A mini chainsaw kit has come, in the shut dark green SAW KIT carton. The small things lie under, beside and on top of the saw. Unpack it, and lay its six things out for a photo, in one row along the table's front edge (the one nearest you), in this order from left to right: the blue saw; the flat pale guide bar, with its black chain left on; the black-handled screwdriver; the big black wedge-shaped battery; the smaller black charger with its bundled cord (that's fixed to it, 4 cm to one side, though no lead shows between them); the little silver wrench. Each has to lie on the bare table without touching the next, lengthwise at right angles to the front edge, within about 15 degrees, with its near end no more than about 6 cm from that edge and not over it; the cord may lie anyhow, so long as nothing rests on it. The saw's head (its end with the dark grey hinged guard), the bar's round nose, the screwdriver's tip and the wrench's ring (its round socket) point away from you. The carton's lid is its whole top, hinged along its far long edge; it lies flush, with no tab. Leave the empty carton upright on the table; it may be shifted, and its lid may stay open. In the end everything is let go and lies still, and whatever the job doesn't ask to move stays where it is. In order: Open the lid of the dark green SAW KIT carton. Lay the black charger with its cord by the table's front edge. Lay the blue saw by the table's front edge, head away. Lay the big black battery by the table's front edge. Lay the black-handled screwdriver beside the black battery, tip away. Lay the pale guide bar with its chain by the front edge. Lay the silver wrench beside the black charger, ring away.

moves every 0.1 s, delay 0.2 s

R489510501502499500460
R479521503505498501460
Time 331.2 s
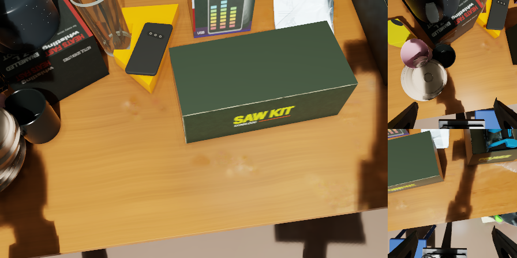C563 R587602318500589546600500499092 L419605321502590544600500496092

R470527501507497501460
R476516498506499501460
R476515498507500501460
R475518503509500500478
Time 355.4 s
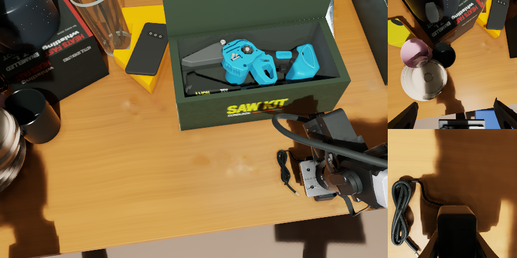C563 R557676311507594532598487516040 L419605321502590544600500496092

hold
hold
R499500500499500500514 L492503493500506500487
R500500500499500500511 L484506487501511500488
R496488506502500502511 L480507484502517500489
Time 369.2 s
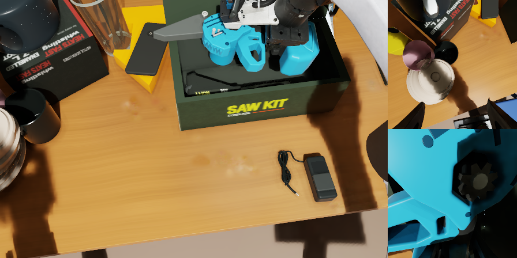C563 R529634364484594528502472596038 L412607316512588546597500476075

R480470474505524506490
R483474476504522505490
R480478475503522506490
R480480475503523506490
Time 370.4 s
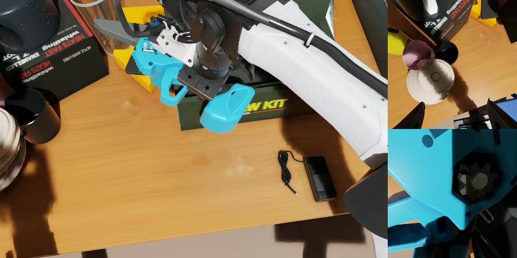C563 R498632339490595529554480582038 L412607316512588546597500476075

R480489484504523507490
R483492487504522505490
R481498486502522505490
R479504486501523504490
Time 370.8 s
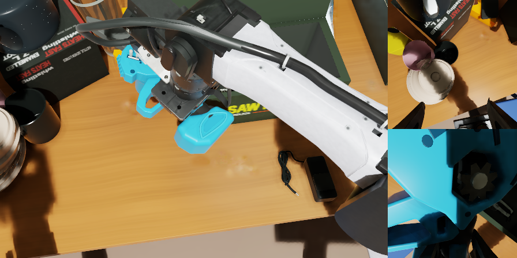C563 R489632329490595529570486570038 L412607316512588546597500476075

R480505490502522503490
R479507488502522503490
R478507488502523504490
R481504491503522504490
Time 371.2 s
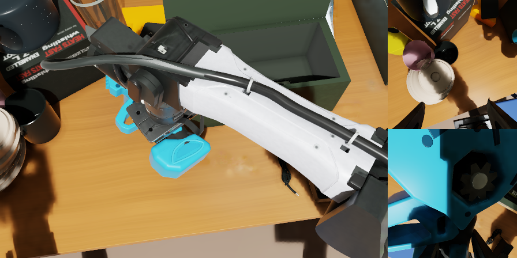C563 R481638321493596526581491557038 L412607316512588546597500476075

R480508491502522504490
R479511492502522503490
R480512493502521502490
R480518495502520501490
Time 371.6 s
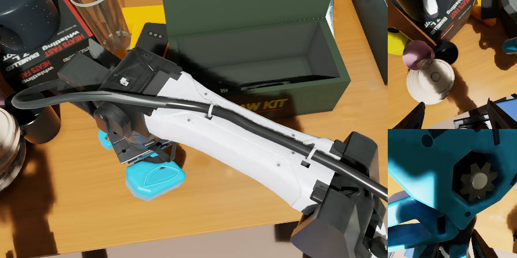C563 R473643313495597523591495541038 L412607316512588546597500476075

R481521498502518501490
R482522501502517501490
R489514504502513500490
R494511507503509500490
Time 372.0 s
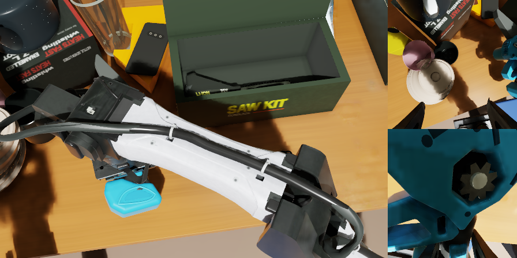C563 R466652309498598520596496528038 L412607316512588546597500476075

R497509508504506500490
R499508509505504499490
R502511508504503497490
R505515506503502495490
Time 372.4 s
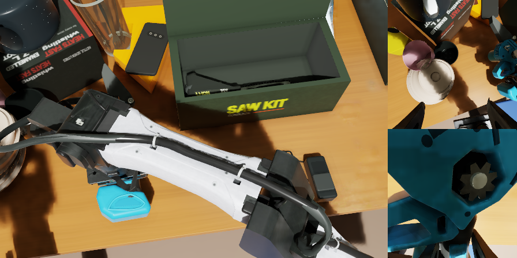C563 R462658309498598518598498519038 L412607316512588546597500476075

R505515507503501495490
R505513506503501495490
R505512506503501495490
R505512506503501496490
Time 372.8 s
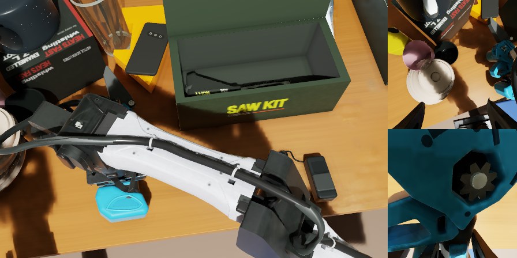C563 R462661309500599517598497517038 L412607316512588546597500476075

R504510506503501496490
R505506506504500497490
R506503506504500497490
R506502506504500496490
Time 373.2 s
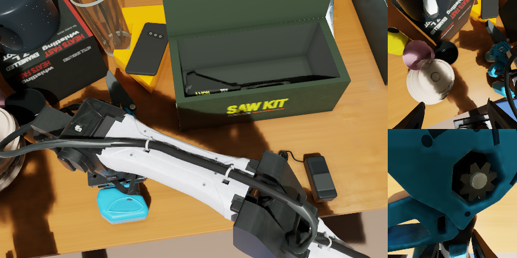C563 R462664309501599517599496517038 L412607316512588546597500476075

R508501505503500496490
R507501505503500496490
R507501505503500496490
R507501505503500496490
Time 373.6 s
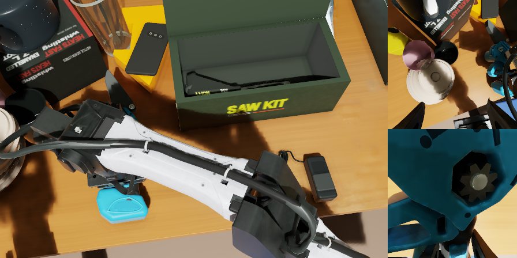C563 R462665309501598517599496516038 L412607316512588546597500476075

R506501505503500497490
R504501505503500498490
R502501504
R502500504
R502500504
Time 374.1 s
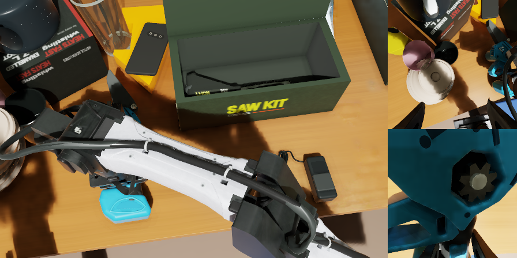C563 R463665309503598518598494516038 L412607316512588546597500476075

R502500503
R502500503
R502500502
hold
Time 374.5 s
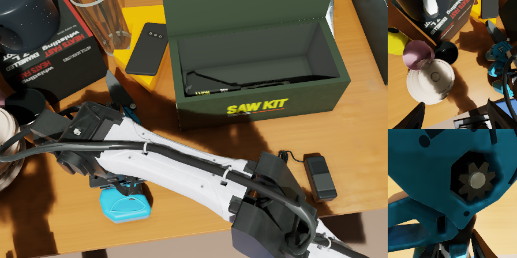C563 R463665310503598520598493516038 L412607316512588546597500476075

hold
R501500501500500499514
R501500500500500499511
R501500501500500500510
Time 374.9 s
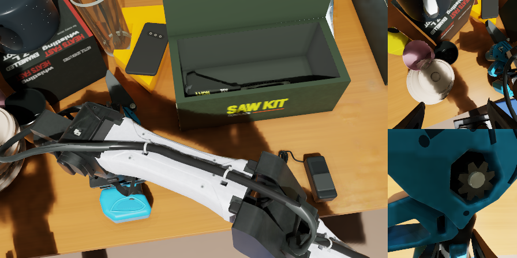C563 R463665310503598520598493516038 L412607316512588546597500476075

hold
hold
hold
R497492499499500502500
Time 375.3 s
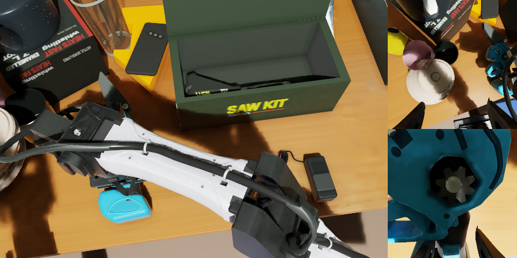C563 R463665310504598521598493517049 L412607316512588546597500476075

R495484499500500503500
R493469497501499506500
R493462494502499508500
R507462496501495506500
R520459500501492505500
R527464509501485505507
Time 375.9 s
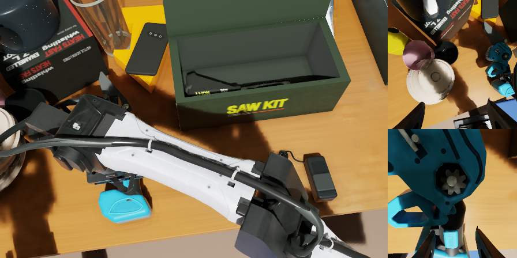C563 R463658310502597523598495517049 L412607316512588546597500476075

R530475519501481504507
R524489517499482502500
R522496515498479501500
R519497516497475501500
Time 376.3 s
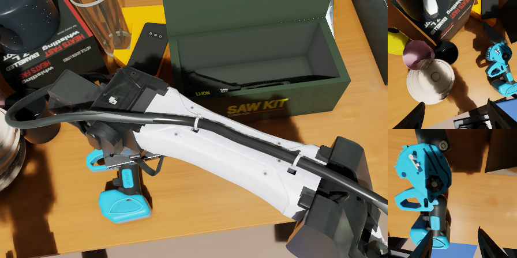C563 R472645316493596528596499527055 L412607316512588546597500476075

R514496510497476501500
R515492515497476503508
R516491517498474504508
R513494513497476504500
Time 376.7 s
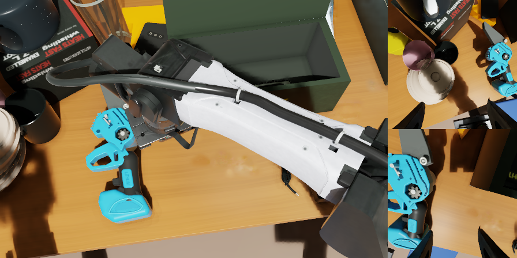C563 R481643324488595527590498543057 L412607316512588546597500476075

R514493515498476504500
R512493517498474505500
R509494514498476505500
R510498517497475505508
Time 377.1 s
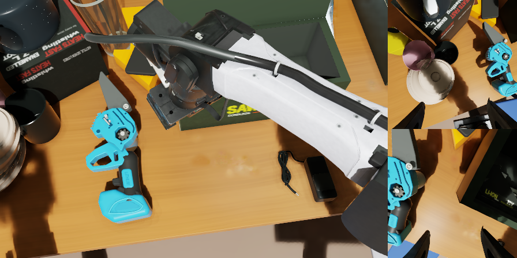C563 R489640333483595526580498559063 L412607316512588546597500476075

R509501519497473506508
R505502516497475506500
R506504520497474507505
R507508522496472506500
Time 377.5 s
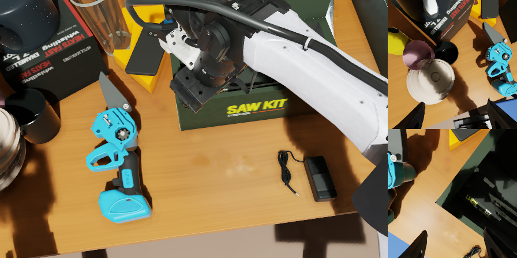C563 R499638342476595522566499575070 L412607316512588546597500476075

R502511518496475506500
R505514521497474507500
R506513521497472508500
R500512516497475508500
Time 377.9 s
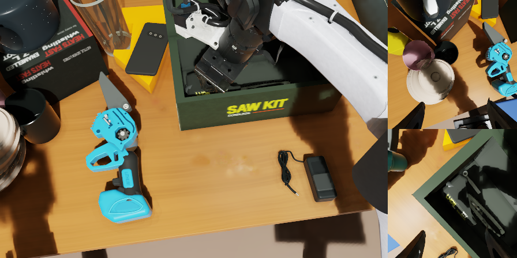C563 R505638349472595517552500585074 L412607316512588546597500476075

R503517518498474508500
R505520518498472508500
R498518512498477508500
R499524510499477508500
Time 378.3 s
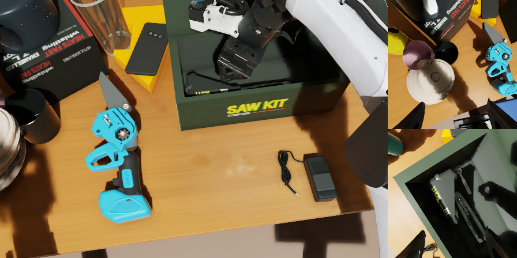C563 R513640356467594509530502595074 L412607316512588546597500476075

R498525505499478508500
R497525504498478508500
R495521501497483507500
R494521501497486507500
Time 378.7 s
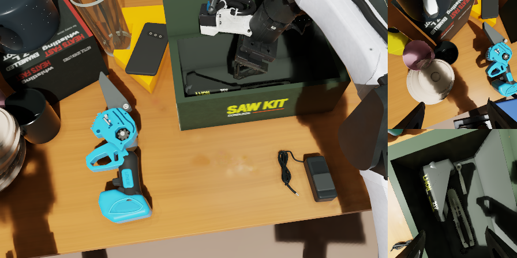C563 R517644359465594505514500599074 L412607316512588546597500476075

R492519499497487507500
R492519498497488507500
R492521498496489507500
R493521497496490507500
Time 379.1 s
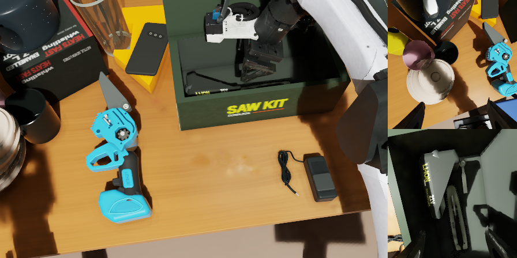C563 R519648360464593501501499600074 L412607316512588546597500476075

R493523496495491506500
R493525495494491506500
R493524495493493506500
R491523495493495506500
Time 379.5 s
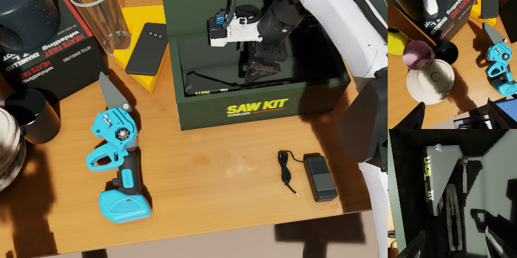C563 R520649361463593501491496600074 L412607316512588546597500476075

R490520494492497505500
R489518494492498505500
R489518495493498506500
R488515496494498506500
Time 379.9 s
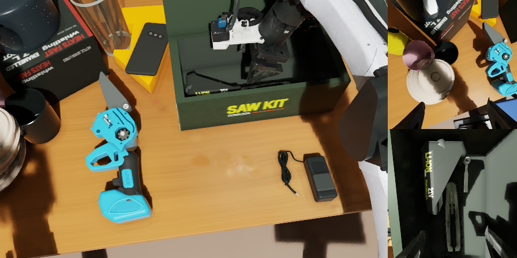C563 R521651361464593499488496599074 L412607316512588546597500476075

R489513495494498506500
R489513495494499506500
R490512496494499505500
R492510496495499504500
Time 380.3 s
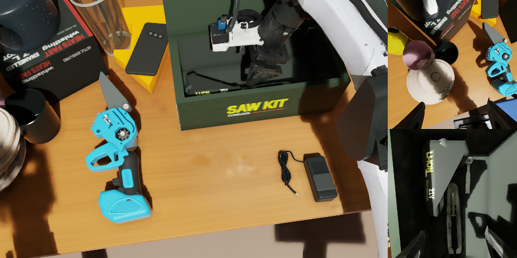C563 R520652360462593498487498599074 L412607316512588546597500476075

R495505498497499503500
R497497500
R498494501
R499495501
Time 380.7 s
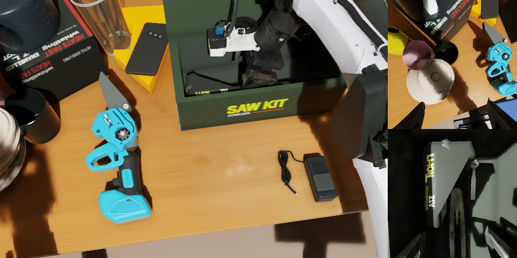C563 R518656359459591492487503599074 L412607316512588546597500476075

R500496501
R501497501
R501498501
hold
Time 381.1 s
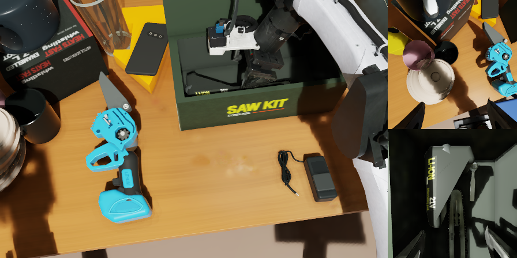C563 R518655359458590493486502599074 L412607316512588546597500476075

hold
R501504499500500497500
R502509498499500496500
R504514497498500494500
R505518495497500493500
R497519496497500495500
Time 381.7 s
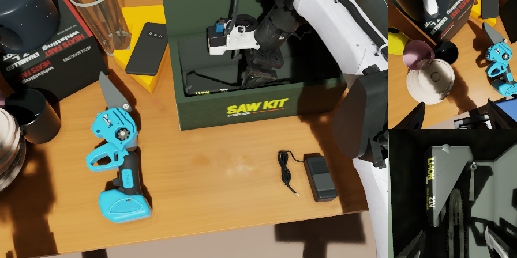C563 R518655360459591493486501599075 L412607316512588546597500476075

R488519496497500497500
R481519496497500498500
R476516498498500500500
R466510499501501503500
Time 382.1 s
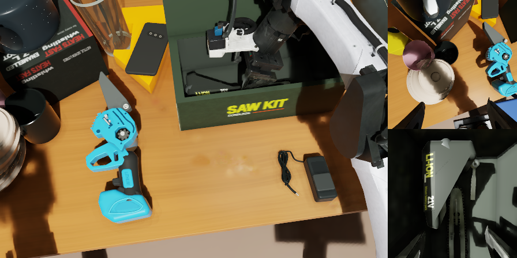C563 R518658359461592492486503599075 L412607316512588546597500476075

R460506499501501506500
R458505495500502507500
R468506492497502506500
R473508493496502505500
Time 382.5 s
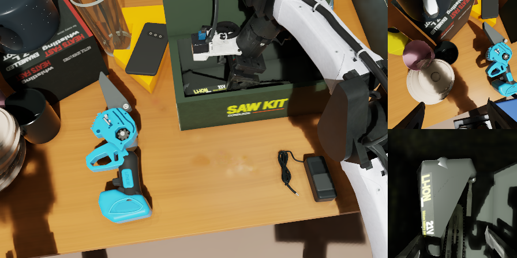C563 R509659360458591495485499599075 L412607316512588546597500476074

R477508492496502504500
R478509494497501504500
R478510493497501504500
R480511492496501503500
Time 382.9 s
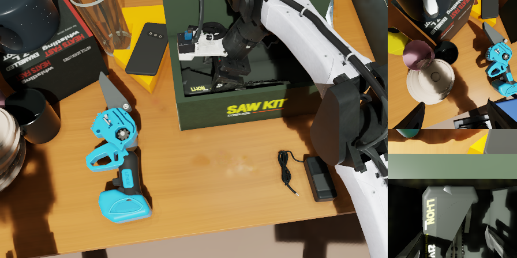C563 R501659360453588496485496599075 L412607316512588546597500476074

R482511492496501502500
R484511492496501502500
R485511493496501502500
R485512493496501502500
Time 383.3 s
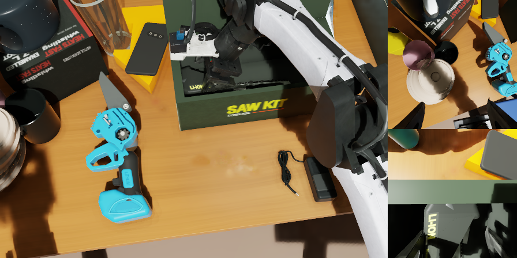C563 R496659360449586497486495599075 L412607316512588546597500476074

R487512493496501501500
R489513493496500501500
R491513493496500500500
R493513493496500500500
